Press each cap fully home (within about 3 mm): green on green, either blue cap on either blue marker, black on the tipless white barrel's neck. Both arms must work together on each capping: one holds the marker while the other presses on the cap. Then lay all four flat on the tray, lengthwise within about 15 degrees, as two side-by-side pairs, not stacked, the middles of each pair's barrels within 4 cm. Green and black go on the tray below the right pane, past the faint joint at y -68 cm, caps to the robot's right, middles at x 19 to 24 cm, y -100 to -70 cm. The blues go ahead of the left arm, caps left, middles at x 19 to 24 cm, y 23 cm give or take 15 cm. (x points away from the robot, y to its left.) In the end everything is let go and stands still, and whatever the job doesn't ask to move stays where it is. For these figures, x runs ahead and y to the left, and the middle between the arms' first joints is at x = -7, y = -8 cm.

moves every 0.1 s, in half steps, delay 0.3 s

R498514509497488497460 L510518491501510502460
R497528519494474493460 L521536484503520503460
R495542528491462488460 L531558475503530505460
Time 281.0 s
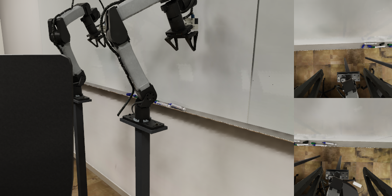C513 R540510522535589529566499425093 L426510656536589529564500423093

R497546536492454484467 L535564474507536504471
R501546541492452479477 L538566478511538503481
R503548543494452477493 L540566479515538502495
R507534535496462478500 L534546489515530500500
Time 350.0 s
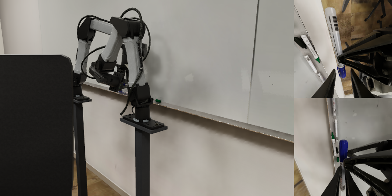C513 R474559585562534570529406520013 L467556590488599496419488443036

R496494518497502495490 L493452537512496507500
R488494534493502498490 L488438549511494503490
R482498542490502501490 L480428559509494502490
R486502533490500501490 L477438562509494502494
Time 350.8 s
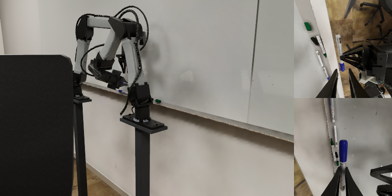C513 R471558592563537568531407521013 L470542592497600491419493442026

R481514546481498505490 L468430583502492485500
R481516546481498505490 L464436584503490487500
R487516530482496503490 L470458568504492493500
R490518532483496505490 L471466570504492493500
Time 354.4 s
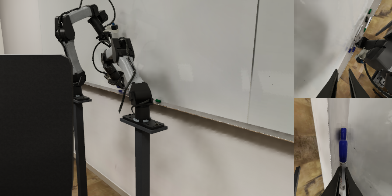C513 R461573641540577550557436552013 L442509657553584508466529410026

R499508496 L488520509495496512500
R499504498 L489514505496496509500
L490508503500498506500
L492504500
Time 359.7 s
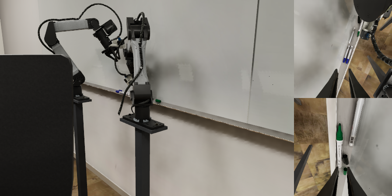C513 R494573600533591526564458565021 L455529634552584514456541420026

R489496505497494513500 L514494492498500492500
R487500507495496514500 L516492490498500492500
R492504502495496512500 L516492490500500492500
R493506498496498507500 L515490494500500492500
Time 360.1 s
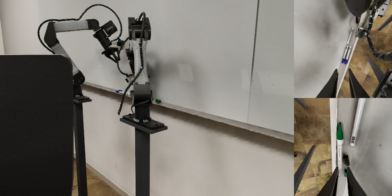C513 R495574600527593525566463566021 L455531633552585513455540420026

R494500493497498505500 L514490498500498492500
R495496495 L515488500500498492500
R495496495 L515488500500498492500
R497496497 L512490499500498492500
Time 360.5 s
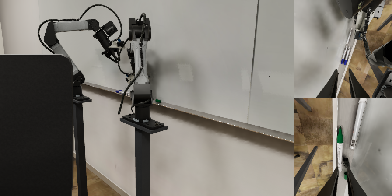C513 R494575601523594524566467567021 L455531632552585512454539420026

R497496497 L508492500500500494500
R498496499 L504494499
R498496501
R500496500
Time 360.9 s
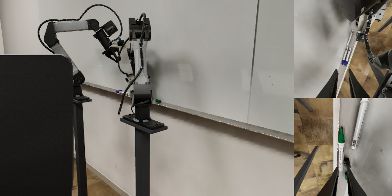C513 R494575601522595523567468567021 L456530632553584512455540420026

R501494502
R501494502
R501496502
R501496502
R501496502
R501496502
R501496502
R501496502
R501496502
R501496502
R501496502
R501496502
R501496502
R501496502
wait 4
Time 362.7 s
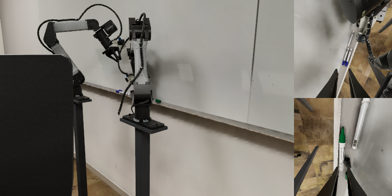C513 R493575600522595523566469568021 L457530632555583512456541420026

hold
R499508498498506501500
R501514496499510502500
R500522500496510501500
R499528502494508502500
R498534509494506500500
R498542509490504501500
R498548509489504499500
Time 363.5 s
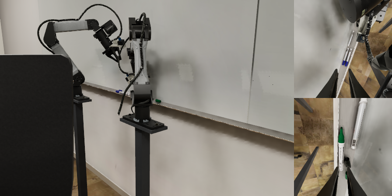C513 R493574600521595523568469567021 L457530632555583512456541420026

R499548511490504501500
R499544513492504500500
R497542513492504500500
R498542509492504500500
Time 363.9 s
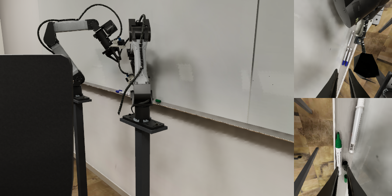C513 R493576603521595523569469566021 L457530632555583512456541420026

R499544504490504501500
R499546498489502499500
R499546496489502499500
R500546492489502499495
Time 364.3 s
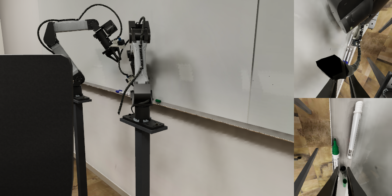C513 R493578607521595523569469566021 L457530632555583512456541420026

R500548492487502499495
R499550490487502499500
R499550490487502499500
R500550484485502500484
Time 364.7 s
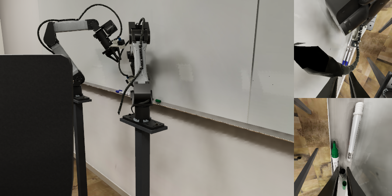C513 R493579608522595522569469566019 L457530632555583512456541420026

R499548482485502500484
R498544484487502499500
R498536486490502501500
R498534486490502501500
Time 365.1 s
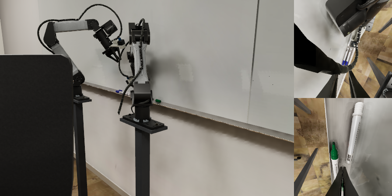C513 R493580609522595522569469566002 L457530632555583512456541420026

R498530486492502500500
R498518486494502500500
R498510486
R502498475
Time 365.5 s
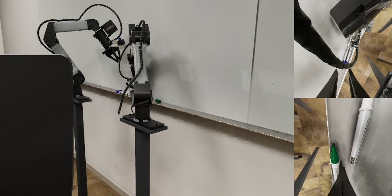C513 R493583608522596519569471566000 L457530632555583512456541420026

R503490464498500501500
R502474462500500500500
R502458467504500501500
R499442473509500502500
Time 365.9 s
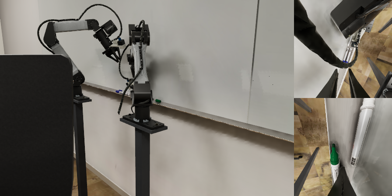C513 R493583608522596519570471566000 L457530632555583512456541420026

R501428479513500503500
R500440485511500503500
R500456494509500502500
R498478492
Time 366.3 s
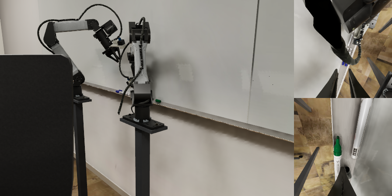C513 R494580604522595520570470565000 L457530632555583512456541420026

R497486490
R500486492
R500486492
R500484494
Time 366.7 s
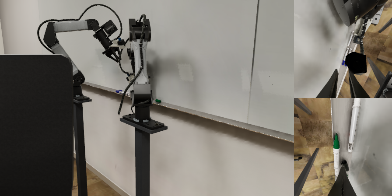C513 R494575604522595523570468564000 L457530632555583512456541420026

R499484498
R501490502
hold
hold
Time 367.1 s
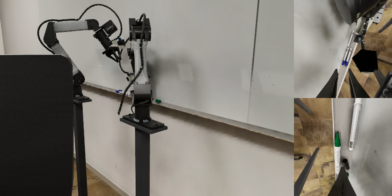C513 R494574603522595524570468564000 L457530632555583512456541420026

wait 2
R503496489501502498521
R507488478503506495521
R505486480503506495515
R506480484505508495500
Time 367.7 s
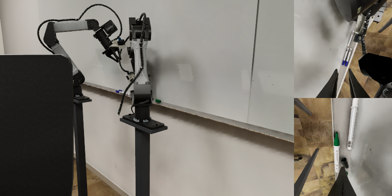C513 R494573602521595524570468563003 L457530632555583512456541420026

R506482484504510493500
R504490482500508494500
R499498490497508497500
R498504499495508497500
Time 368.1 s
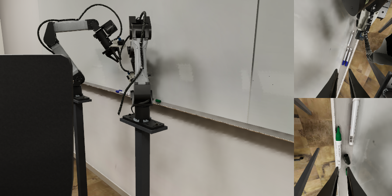C513 R494572599522594524572467561021 L457530632555583512456541420026

R496506501495506497500
R493510506493506498500
R492516510494504500500
R492522510492504500500
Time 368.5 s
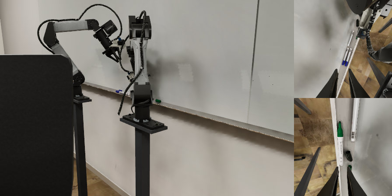C513 R494572596524595522574468559021 L457530632555583512456541420026

R494520508494502500500
R494514508
R496508507
R496506509
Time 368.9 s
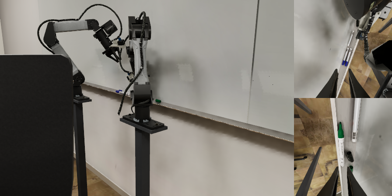C513 R494573597524595519576470558021 L457530632555583512456541420026

R496506509
R496506507
R499506502
hold
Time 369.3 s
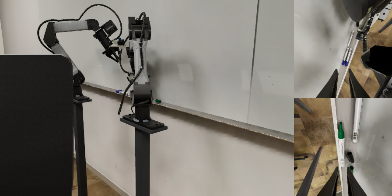C513 R493573597524595518576470558021 L457530632555583512456541420026

hold
hold
hold
hold
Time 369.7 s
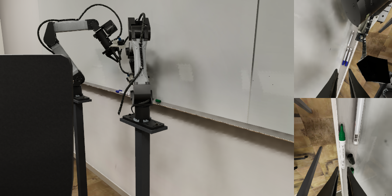C513 R493574598524596518576470558021 L457530632555583512456541420026

hold
R501508504498500499500
R500514508
R499522513496500499500
R499524513496500499500
R499520519
R498516523
R497510530
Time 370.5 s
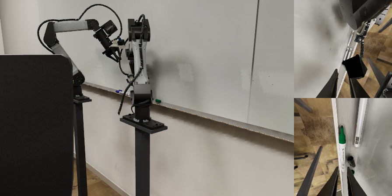C513 R493577599524596516576471559021 L457530632555583512456541420026

R497508530
R498506523
R498504517
R500506515
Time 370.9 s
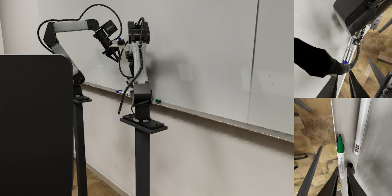C513 R492580603524596515576472559021 L457530632555583512456541420026

R500506515500500500500
R500506508
R500510506
R500512506
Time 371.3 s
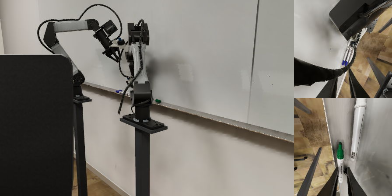C513 R492580606524596516576471559021 L457530632555583512456541420026

R500510506
R501506504
R501502504
R502500506
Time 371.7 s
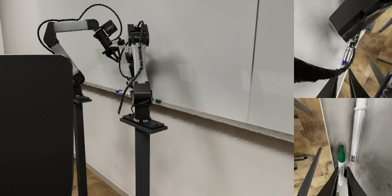C513 R492582608524596515576472559021 L457530632555583512456541420026

R501500504
R502500506
R501500504
hold
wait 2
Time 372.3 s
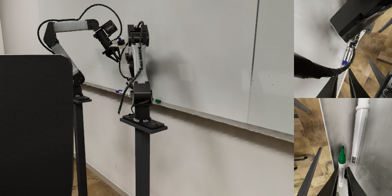C513 R492582608524596515576472559021 L457530632555583512456541420026

hold
hold
R499506498
R500508500498500499500
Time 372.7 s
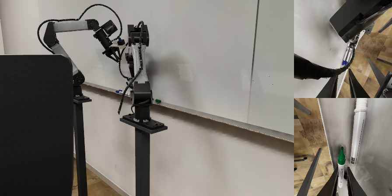C513 R492582608524596516576471559021 L457530632555583512456541420026

R499512498
R499516498496500499500
R502518499496500499495
R500522500493500498495
R501524498493500498500
R501524496493500498500
R502524491493500498484
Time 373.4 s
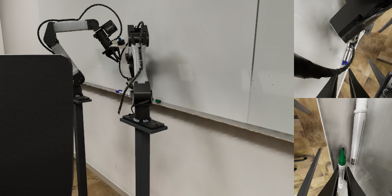C513 R491583609524596516576471559018 L457530632555583512456541420026

R502524491493500498484
R501524489494500500488
R501522489494500500488
R501524489494500500488
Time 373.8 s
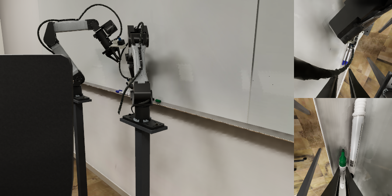C513 R491583610524596516576471559013 L457530632555583512456541420026

R501520489494500500490
R501516487494500500490
R502504477
R504494468496500499490
R503478466500500500490
R503462466502500501490
R503444470507500502490
R501424479511500503490
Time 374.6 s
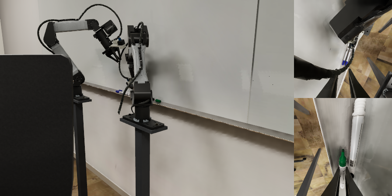C513 R492583609525595517575470559013 L457530632555583512456541420026

R499426490513500503490
R499436498513500503490
R499456496509500502490
R500468494
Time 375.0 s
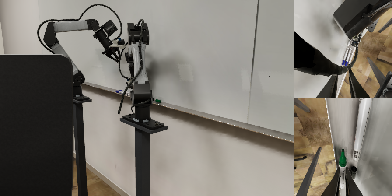C513 R492580605525595517575470559013 L457530632555583512456541420026

R498470494
R499468496
R499470496
R499476498
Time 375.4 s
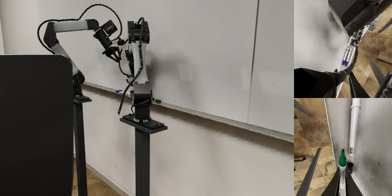C513 R492577605525595519575469558013 L457530632555583512456541420026

R499490498
hold
R499506498
R500504500
